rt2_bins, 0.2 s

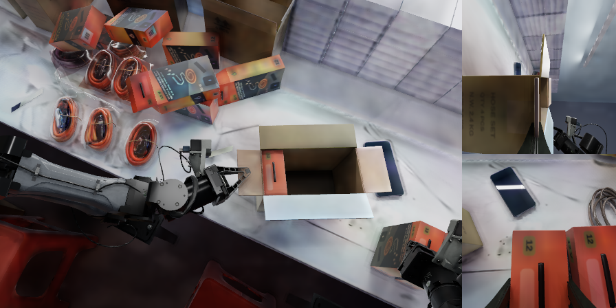R 201 -346 168, 63 -4 -78, -3 -100 3, 51. L 193 55 179, 79 -60 -12, 6 -12 99, 2. Camera 2 -2 805, 32 15 -93, 43 -90 0

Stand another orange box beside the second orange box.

0 128 128 128 128 128 128 229 128 128 128 128 128 128 255
